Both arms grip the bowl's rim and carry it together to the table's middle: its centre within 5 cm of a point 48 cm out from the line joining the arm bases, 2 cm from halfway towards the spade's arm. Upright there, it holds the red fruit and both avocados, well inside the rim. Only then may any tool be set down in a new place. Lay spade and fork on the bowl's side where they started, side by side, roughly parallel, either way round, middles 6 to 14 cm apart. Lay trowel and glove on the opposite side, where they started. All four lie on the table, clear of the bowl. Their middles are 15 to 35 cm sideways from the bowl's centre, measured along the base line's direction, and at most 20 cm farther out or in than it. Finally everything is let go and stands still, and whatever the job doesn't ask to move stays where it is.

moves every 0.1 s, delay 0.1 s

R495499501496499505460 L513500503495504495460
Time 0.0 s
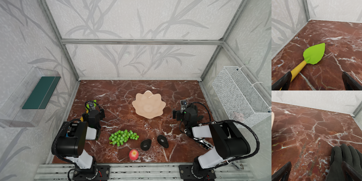C550 R587705381503544590599486504094 L426703376465538585593508535094

R490498501493499510460 L526499505491507490460
R485495503491498514477 L538495510488510486477
R482488507491498518500 L546489514488512483500
R481489507490498519500 L547494511485513481500
R480492504488497520500 L547501505482513481500
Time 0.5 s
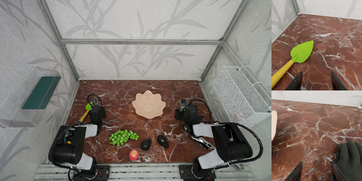C550 R584705381497553585600497506052 L436702379478551583597500525053

R480495502487497520500 L548502502481513480500
R480494501487497520500 L550500503481513480500
R480492502488498521500 L550498504481513480500
R480492502488498521500 L550502503480514480500
R480492502488498521500 L550505501479514481500
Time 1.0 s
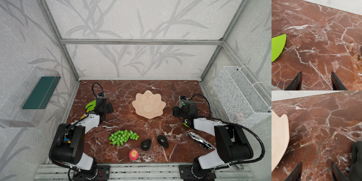C550 R576704382481563575597521507052 L455700384507570571597480510053

R480493502487498520500 L550504499479514481500
R479496501486497520500 L552501500480514480500
R479497500485497520500 L552498500481514480500
R479497500485497521500 L551497500481514480500
R480496500486497520500 L549496499481514481500
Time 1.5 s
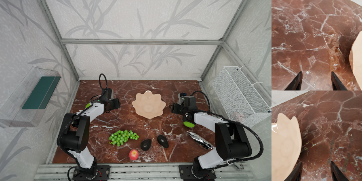C550 R570702383465567565591542504052 L472702388533579551592460502053

R484496500489498516500 L538496497485511485500
R485496499491498514500 L533496495487510487500
R487495500492498512500 L529496494488509488500
R488494502493498512500 L528496497489508489500
R490493503494498511500 L526495497491507490500
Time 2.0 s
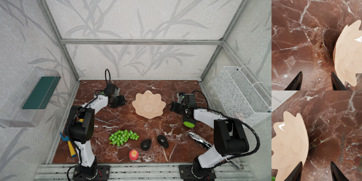C550 R566702382455568558584554501052 L482702389548580536586448499053

R491494502495498509500 L522495496492506491500
R491494502495498508500 L519495496493505492500
R492494502496498507500 L518495498493505493500
R492494503496498507500 L517495498494505493500
R493494502497499507500 L517495498494505493500
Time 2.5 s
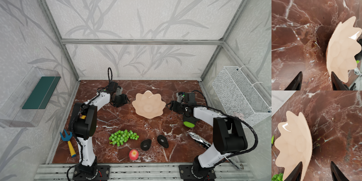C550 R564702383450568554580560498052 L488702390556578528581442499053

R493494503497499507500 L516495497494505494500
R495495502498499506500 L513495497495504495500
R496495503498499505500 L511496496496503496500
R497495503499499504500 L508496495497502497500
R496494503499499503500 L507496496498502497500
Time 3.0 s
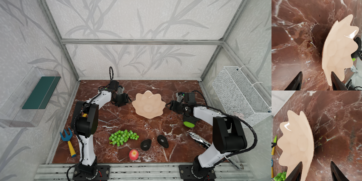C550 R563702382448567552578563497052 L490701390559577524579439499053

R497495503 L507496497498502497500
R498497501 L507496496498502497500
L506497497498502498500
L504497499
L502499500
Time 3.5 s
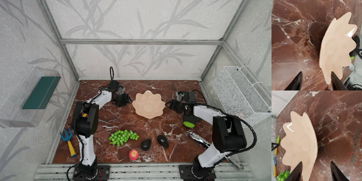C550 R562700383445566552576565497052 L492701389561576522578438499053

hold
hold
hold
hold
hold
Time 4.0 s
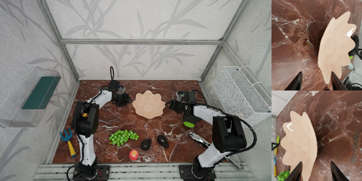C550 R562700383445566551576565497052 L492701389562576521578437499053

hold
R494508507 L508508504
R488515514500501500500 L517517507
R483519520 L524523510
R482514523503501500500 L524521513
R485506524506501499500 L518514516504499500500
R492498520507502499500 L509503517506498500500
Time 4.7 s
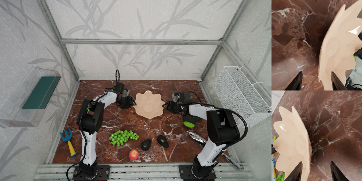C550 R558709386445568547575565494052 L500710389562577515578437500053

R496494515506502499500 L502497516506497500500
R498493511505502499500 L499495512505497500500
R498493509505501499500 L499496511505497501500
R498494508505501499460 L498497510504498501460
R498495507504501499460 L498497509504498501460
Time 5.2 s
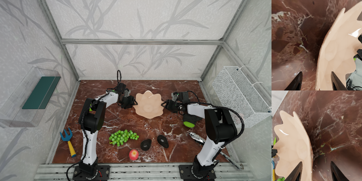C550 R557709389445567549575566494043 L501710390563576517577436499044

R498496506503501499467 L498497508504498501466
R499497504502501499488 L498498506503498501486
R502501502 L498499503
R502502501502499497500 L497500502
R502502500502499497500 L497500501
